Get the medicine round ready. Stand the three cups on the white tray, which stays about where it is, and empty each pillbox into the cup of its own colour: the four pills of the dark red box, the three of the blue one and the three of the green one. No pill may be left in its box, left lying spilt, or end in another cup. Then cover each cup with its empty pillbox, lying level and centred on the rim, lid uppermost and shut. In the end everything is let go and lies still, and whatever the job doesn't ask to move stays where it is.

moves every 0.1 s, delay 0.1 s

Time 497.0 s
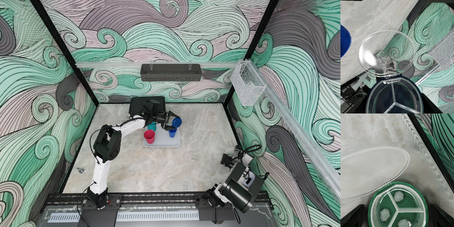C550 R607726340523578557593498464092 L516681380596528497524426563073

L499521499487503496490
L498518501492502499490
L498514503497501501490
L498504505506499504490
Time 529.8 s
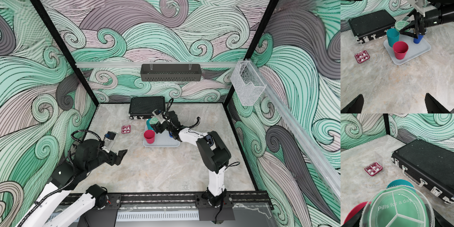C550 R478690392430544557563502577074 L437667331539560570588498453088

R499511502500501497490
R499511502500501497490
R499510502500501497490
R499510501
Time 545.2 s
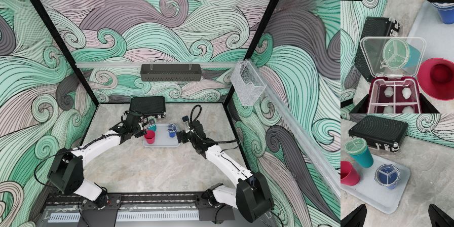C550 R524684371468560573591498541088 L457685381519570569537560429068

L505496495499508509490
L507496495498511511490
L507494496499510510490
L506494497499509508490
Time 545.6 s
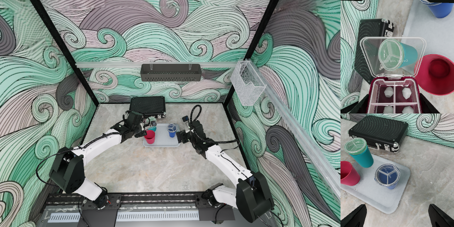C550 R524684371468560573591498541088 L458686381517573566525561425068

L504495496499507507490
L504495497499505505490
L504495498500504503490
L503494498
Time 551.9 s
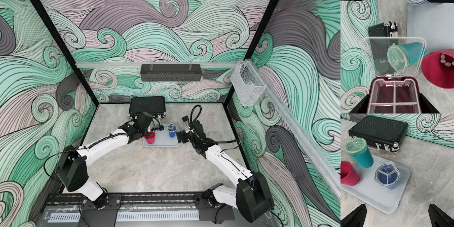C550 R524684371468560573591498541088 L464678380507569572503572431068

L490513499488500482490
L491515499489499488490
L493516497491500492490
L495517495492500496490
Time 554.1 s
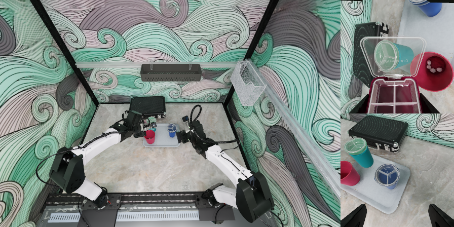C550 R524684371468560573591498541088 L458686380524573564525559423068

L512466511514499471490
L513467512514499470490
L513466514514499470490
L514464514514499469490
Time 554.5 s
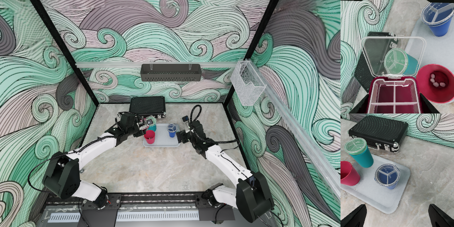C550 R524684371468560573591498541088 L459683382538560571543557429068

L514461515515499469490
L514460515516499469490
L513459515516499469490
L512461515516498469490
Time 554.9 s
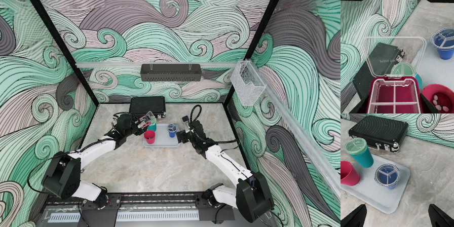C550 R524684371468560573591498541088 L462678385549541577559549436068

L511465515515498470490
L510469515514498470490
L509471514514498470490
L507469512514498470490
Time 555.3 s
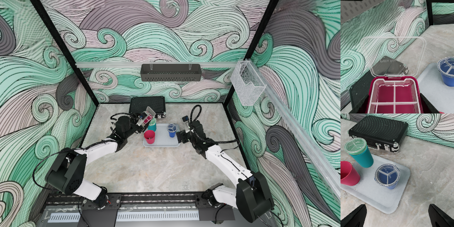C550 R524684371468560573591498541088 L465674389554520582573537443068

L506469510515498470490
L505468508515498470490
L504469506516497470490
L503471504515496470490
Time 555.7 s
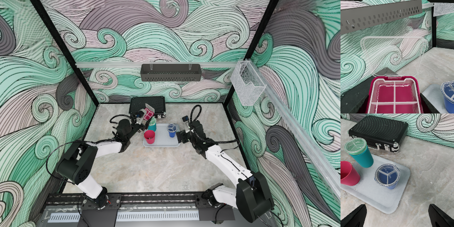C550 R524684371468560573591498541088 L466672393554499584582521447068

L500473502515496471490
L499475500514496472490
L497477499512496478490
L496478498510497483490
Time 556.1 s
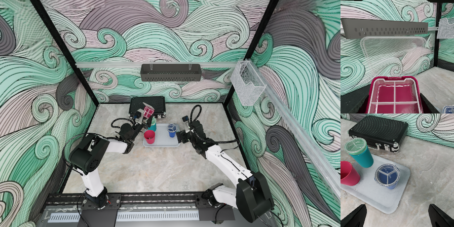C550 R524684371468560573591498541088 L468671395549480585587505451068

L497478497508497489490
L498482498506497493490
L499490497500495497490
L499495497495494500490
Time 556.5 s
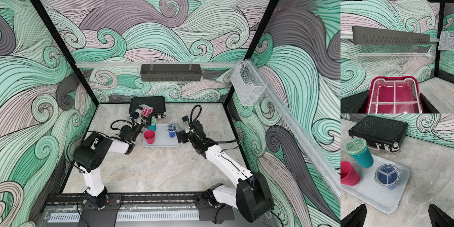C550 R524684371468560573591498541088 L467667395546473585588500453068

L496502493488492502490
L492508489483490505490
L488519485479488506490
L487530483476487508490
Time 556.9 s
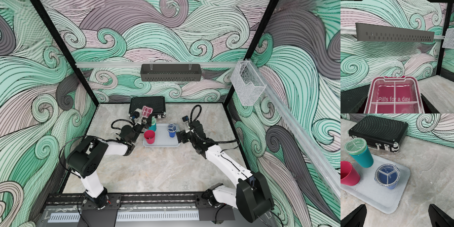C550 R524684371468560573591498541088 L466666391540484590591497459068

L485542481473486509490
L483548479473486510490
L481549477473486510490
L480549476474486510490
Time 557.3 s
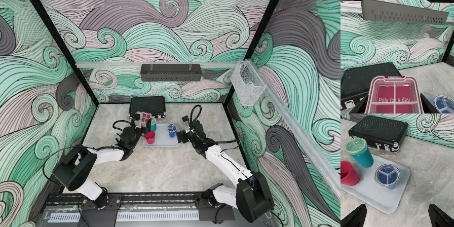C550 R524684371468560573591498541088 L463676384531509595595495469068

L481546476475487509490
L483542477477488509490
L484536480481489508490
L486530483485491507490
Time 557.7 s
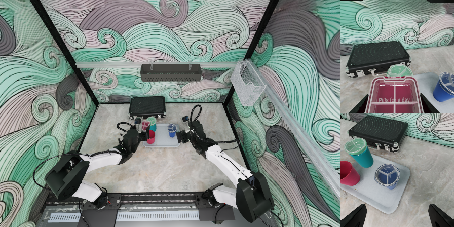C550 R524684371468560573591498541088 L460688376521531593598496480068

L489523486489492505490
L491516488492494504490
L493511489494495503490
L493508491496495503490
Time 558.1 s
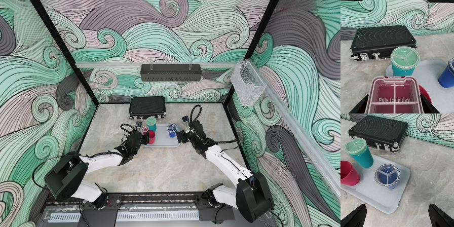C550 R524684371468560573591498541088 L458694373515542590599497485068

L494505493497496503490
L495504493498497502490
L495505493499497502490
L496505493499497502490
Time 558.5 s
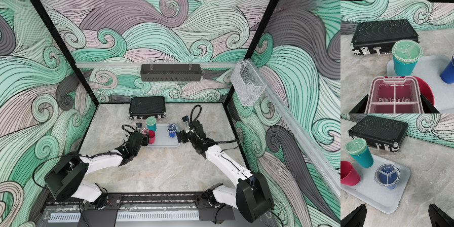C550 R524684371468560573591498541088 L458696371513545589599497487068

L496504494499498503490
L495502496500498503490
L495501497500498503490
L495501497500498502490
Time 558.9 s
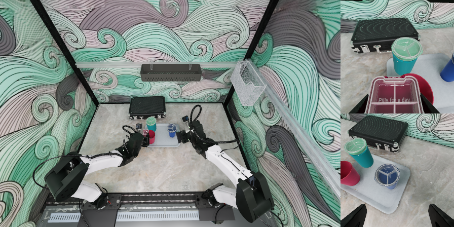C550 R524684371468560573591498541088 L458697370512545588599497487068

L495501497500498502490
L495501497
L496501497
L497499498
L499498499
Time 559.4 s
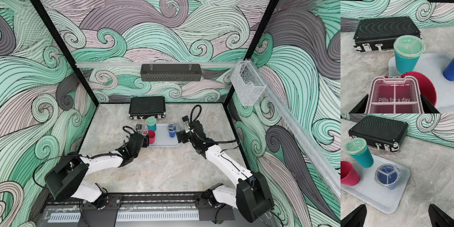C550 R524684371468560573591498541088 L457698369510546588599499489068

L499498500
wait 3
L504500502
L507500504
L516500508
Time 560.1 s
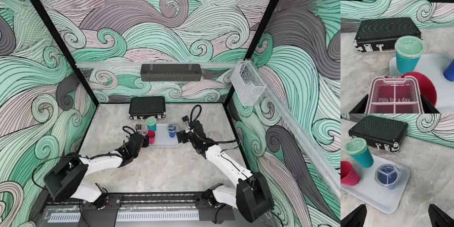C550 R524684371468560573591498541088 L457697369510545589599499489068

L524500512
L522499512
L520499513501500499504
L516502512
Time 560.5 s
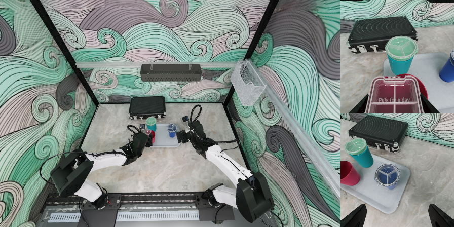C550 R524684371468560573591498541088 L463698371511546588599500488068

L515503512501499499490
L514505510
L511503509502499497504
L510502509502499497500
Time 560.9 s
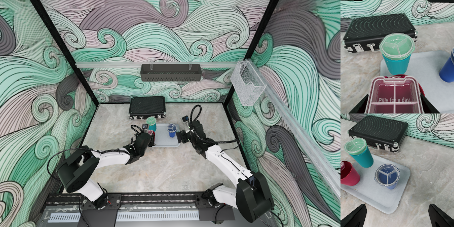C550 R524684371468560573591498541088 L465702372510547588599502488068

L509500509503499497490
L508500508503499497490
L508501508503499497504
L507503507502499497500
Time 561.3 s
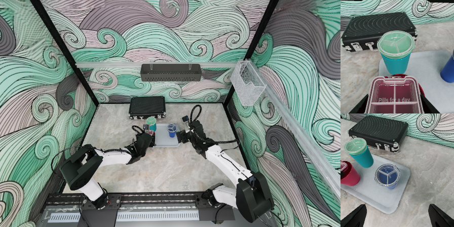C550 R524684371468560573591498541088 L465703373509547588599502488068

L506504506502500497490
L506503505
L505503504501500498504
L504504504
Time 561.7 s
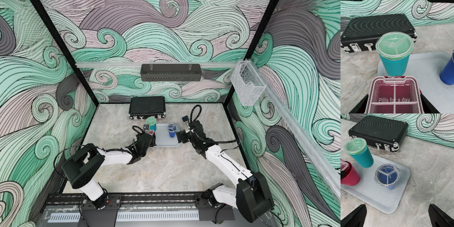C550 R524684371468560573591498541088 L466703374510545589599501489068

L504505503500500499490
L504504503
L504504503500500499504
L503503503
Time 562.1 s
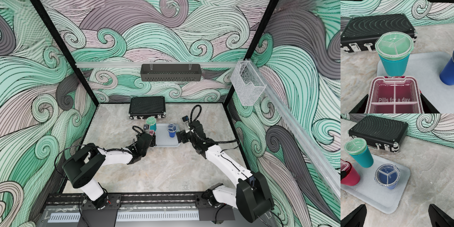C550 R524684371468560573591498541088 L466704374510545589599500489068

L503502502500500499490
L502502501
L502502500499501500504
L502503500
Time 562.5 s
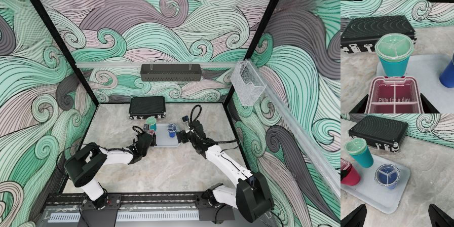C550 R524684371468560573591498541088 L467704375510544589599499490068

L502502499499501501490
L501502499
L500503499499501501504
L500502498
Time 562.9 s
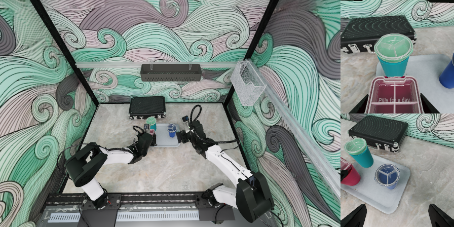C550 R524684371468560573591498541088 L467704375510544589599499489068

L500502498499501501490
L500502499
L500502499
L500502499499500501504
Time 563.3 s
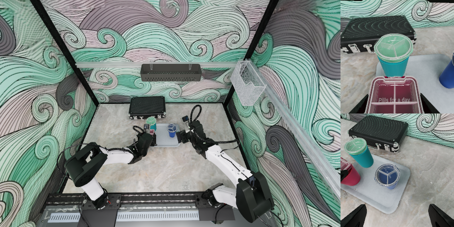C550 R524684371468560573591498541088 L467704375510544589599499489068

L499502499499500501520
L499502499499500501520
L499501499499500501514
hold
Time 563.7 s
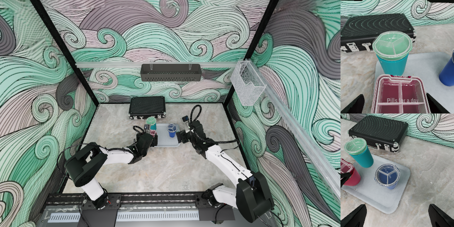C550 R524684371468560573591498541088 L467705374510545588599500488087

hold
hold
L499497497
L498495493
L497490484
